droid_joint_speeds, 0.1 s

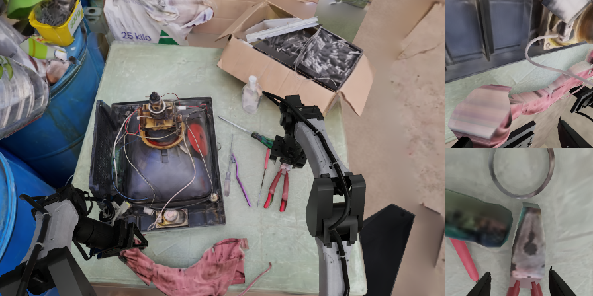R joints 8 141 122 -72 1 24, 468 -163 31, -1 0 -100, -27 -96 1, 51. L joints 28 92 52 -72 29 25, 192 243 74, -6 -57 -82, 18 -81 55, 70. Camera 33 20 931, 47 1 -88, 4 -100 1

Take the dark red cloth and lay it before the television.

[0.00, -0.01, 0.01, -0.02, 0.00, 0.00, 0.43, -0.06, -0.34, 0.11, -0.35, -0.59, 0.01, 0.24]
